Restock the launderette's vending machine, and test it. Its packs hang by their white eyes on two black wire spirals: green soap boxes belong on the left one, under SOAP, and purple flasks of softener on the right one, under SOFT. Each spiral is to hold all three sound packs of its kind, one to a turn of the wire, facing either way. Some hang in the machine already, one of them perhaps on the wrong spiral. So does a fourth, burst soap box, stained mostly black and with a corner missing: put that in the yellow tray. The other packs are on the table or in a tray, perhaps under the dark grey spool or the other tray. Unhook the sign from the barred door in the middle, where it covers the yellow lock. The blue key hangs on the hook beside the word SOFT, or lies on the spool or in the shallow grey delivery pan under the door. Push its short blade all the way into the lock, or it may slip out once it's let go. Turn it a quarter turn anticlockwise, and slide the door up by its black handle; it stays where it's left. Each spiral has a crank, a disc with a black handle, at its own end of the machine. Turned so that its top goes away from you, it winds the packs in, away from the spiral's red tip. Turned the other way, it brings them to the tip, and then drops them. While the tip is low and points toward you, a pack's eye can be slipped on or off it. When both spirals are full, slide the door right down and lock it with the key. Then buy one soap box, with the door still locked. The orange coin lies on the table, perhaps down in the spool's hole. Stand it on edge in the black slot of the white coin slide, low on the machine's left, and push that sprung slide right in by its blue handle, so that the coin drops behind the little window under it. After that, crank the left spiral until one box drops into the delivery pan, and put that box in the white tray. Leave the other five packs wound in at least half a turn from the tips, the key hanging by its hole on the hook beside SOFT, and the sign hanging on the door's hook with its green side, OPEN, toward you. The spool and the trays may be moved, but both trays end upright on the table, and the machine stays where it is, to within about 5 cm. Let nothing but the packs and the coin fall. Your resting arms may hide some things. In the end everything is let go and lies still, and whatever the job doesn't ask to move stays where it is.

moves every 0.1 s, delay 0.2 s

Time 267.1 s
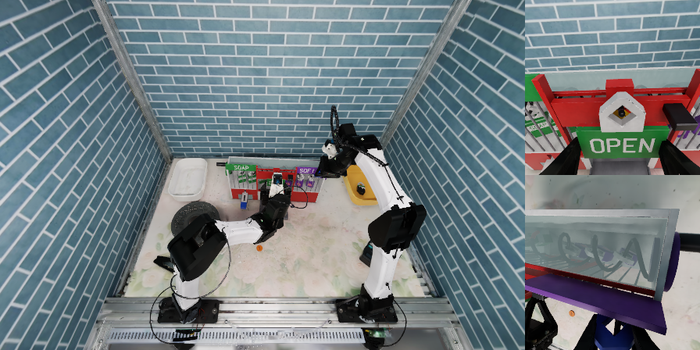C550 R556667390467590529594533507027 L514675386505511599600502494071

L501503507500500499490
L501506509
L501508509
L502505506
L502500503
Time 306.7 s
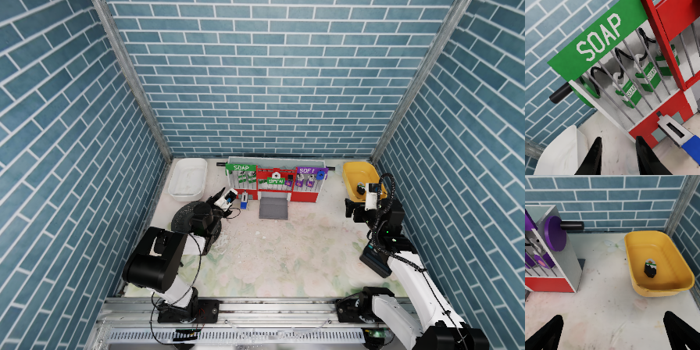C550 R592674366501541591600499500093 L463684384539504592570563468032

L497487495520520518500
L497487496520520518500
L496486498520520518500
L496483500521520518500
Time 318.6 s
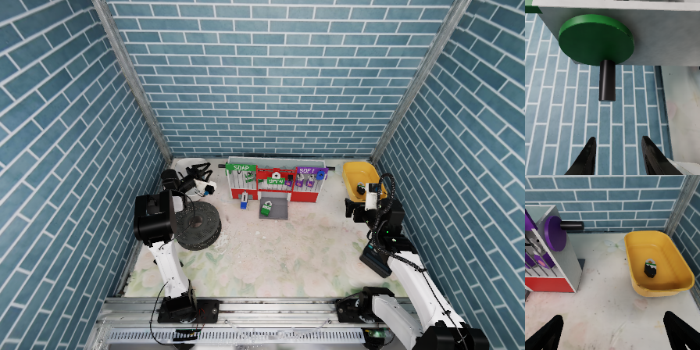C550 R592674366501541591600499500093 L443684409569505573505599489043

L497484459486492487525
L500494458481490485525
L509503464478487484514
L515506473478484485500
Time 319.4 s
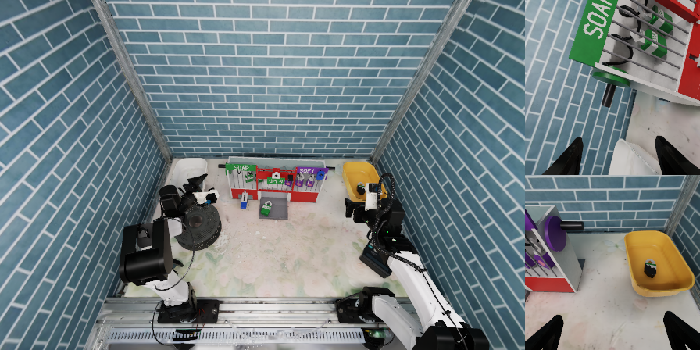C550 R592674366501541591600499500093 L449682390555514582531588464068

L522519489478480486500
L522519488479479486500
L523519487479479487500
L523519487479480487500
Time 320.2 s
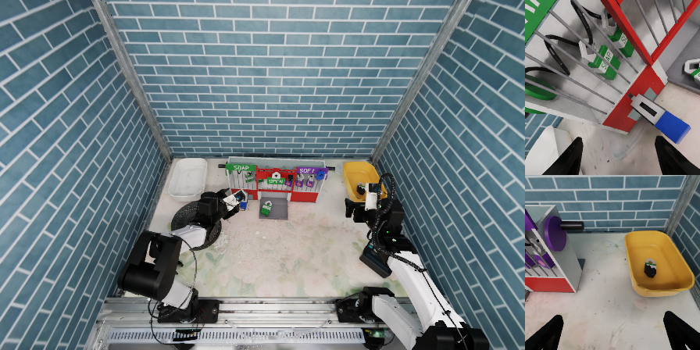C550 R592674366501541591600499500093 L472697382537541583562556444068

L525509492482480486500
L525515491480480487500
L526519489479480488500
L525519488479481489500
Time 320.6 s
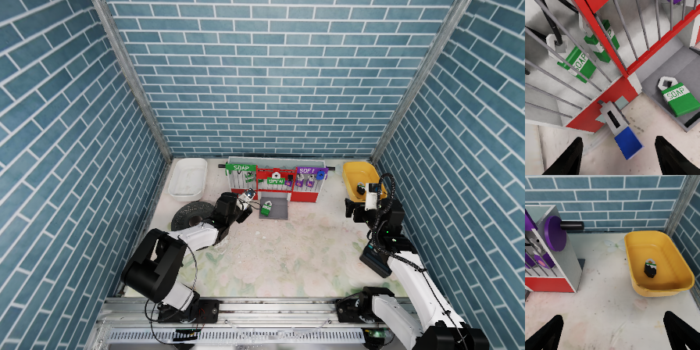C550 R592674366501541591600499500093 L484700379532551580576536446068

L514514491485485492500
L511512492487486493500
L510511492488488494500
L513508494489489494500
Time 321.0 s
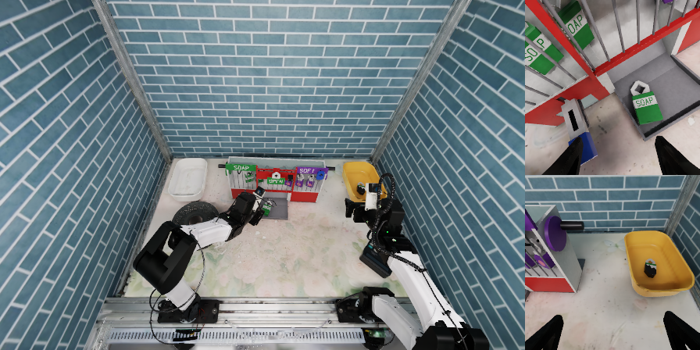C550 R592674366501541591600499500093 L493705375528562574585519452068

L514506493491491495500
L510504495493492496500
L507503496494493497500
L506501498496494497500
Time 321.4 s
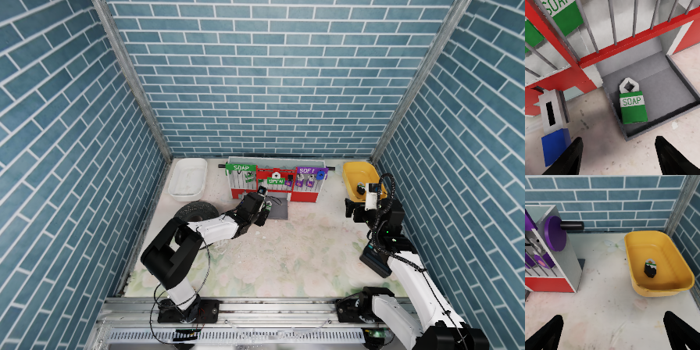C550 R592674366501541591600499500093 L498707374526567569590508458068

L507500498497495498500
L508499498497496498500
L508499499497496498500
L505499499498497499500
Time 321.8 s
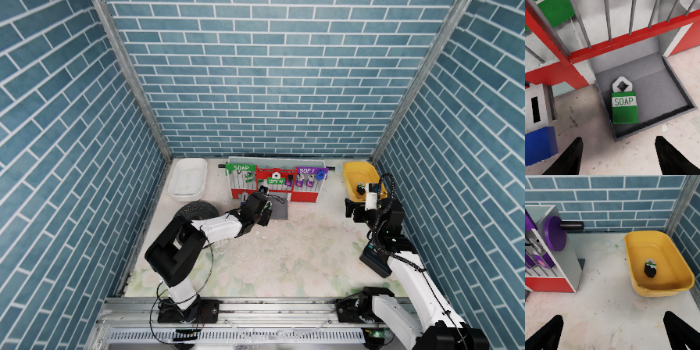C550 R592674366501541591600499500093 L500708373526569568592503462068

L502499499
L500499498
L500499498
hold
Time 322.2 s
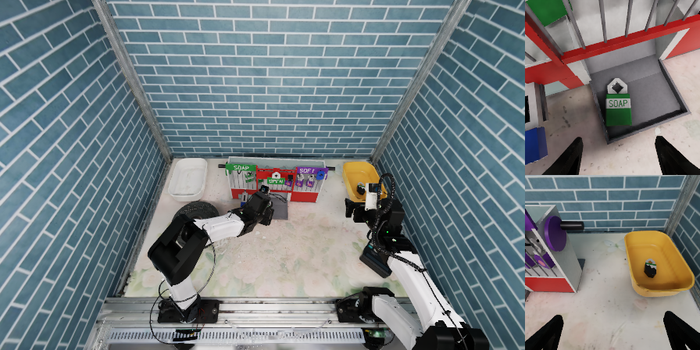C550 R592674366501541591600499500093 L502708373526570567593500464068

hold
L499498500
L499498501
hold
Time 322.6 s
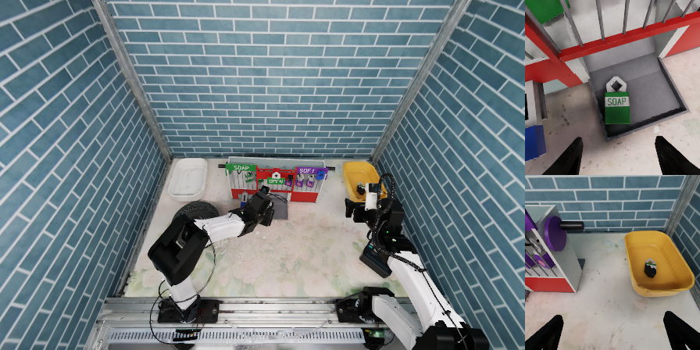C550 R592674366501541591600499500093 L502708373525570567593501464068

hold
hold
hold
L501506504502496504500
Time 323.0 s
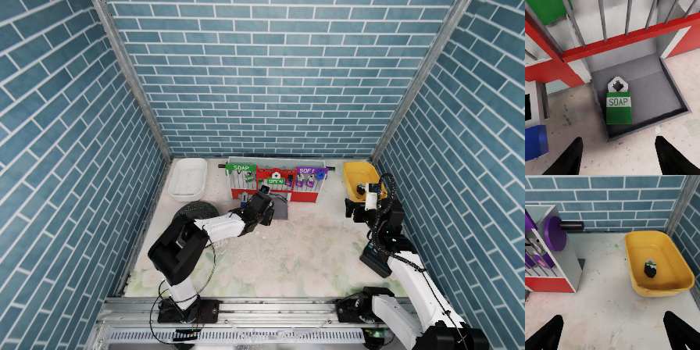C550 R592674366501541591600499500093 L501708373524570567594501465068

L503513507504492507500
L506520510504491507500
L505522511503492506500
L503517514503493503500
L503509514504494501500
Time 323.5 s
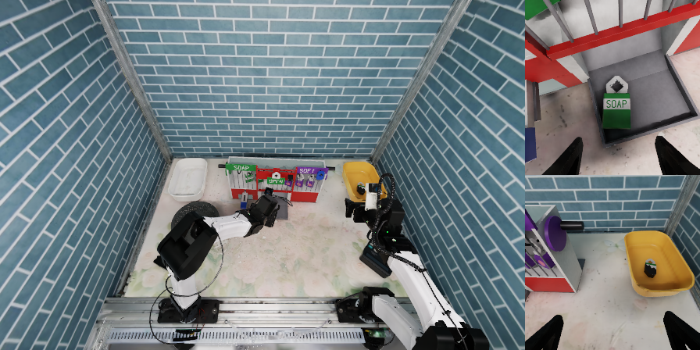C550 R592674366501541591600499500093 L504714374515571569594510469068

L503505513504496499500
L502505511503497498500
L502506510502498498500
L502507510
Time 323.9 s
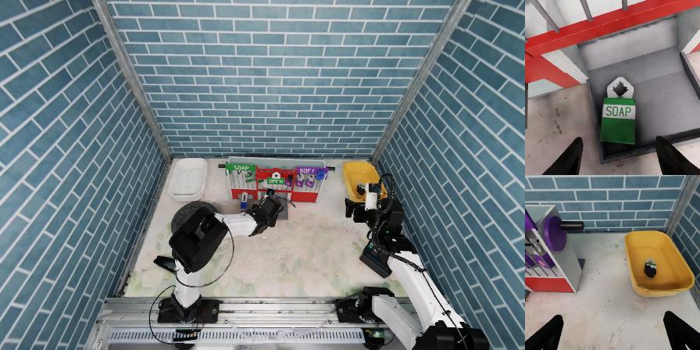C550 R592674366501541591600499500093 L504717377511570570595512472068

L502507509
L502507509
L501505508
L500502507
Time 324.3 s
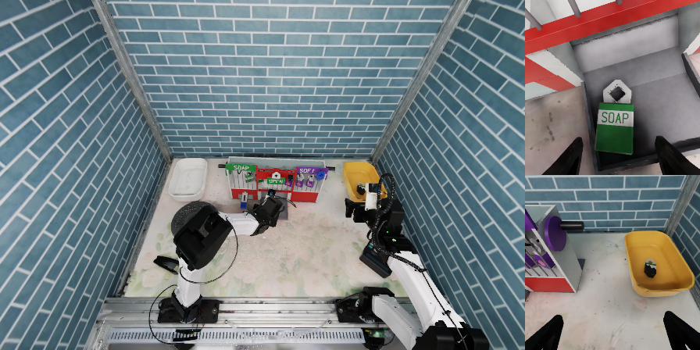C550 R592674366501541591600499500093 L505720378511570570595512472068

L499500506
L499500506
L499500505
L498500505
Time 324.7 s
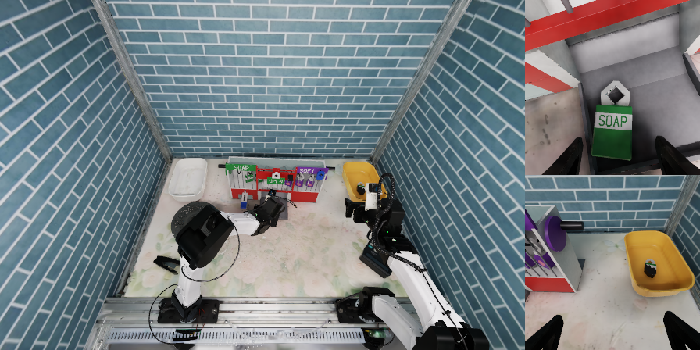C550 R592674366501541591600499500093 L506720379512570570595512472068

L498501504
L498501503500499500460
L499502501499500500460
L500501500499500500460
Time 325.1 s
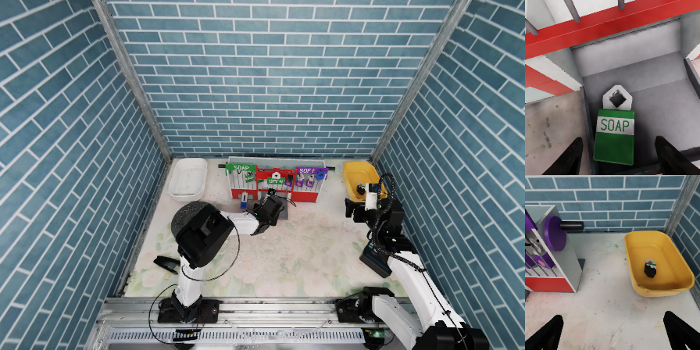C550 R592674366501541591600499500093 L505720380512569571596511473051

L500501499499500500464
L500501499499500500465
L500501499499500500465
hold
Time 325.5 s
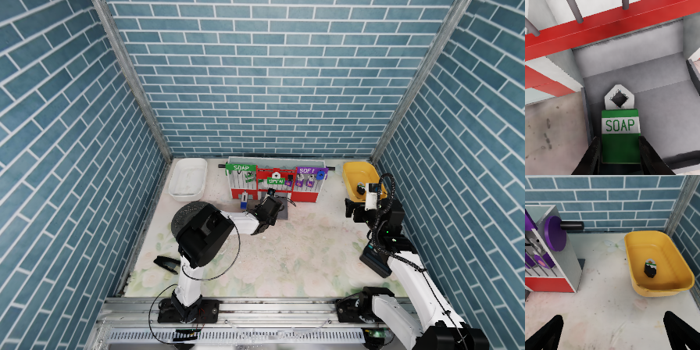C550 R592674366501541591600499500093 L505720380511569571596511474036

hold
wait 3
L497493491498500502490
L493484482497500503490
L491467471497500504490
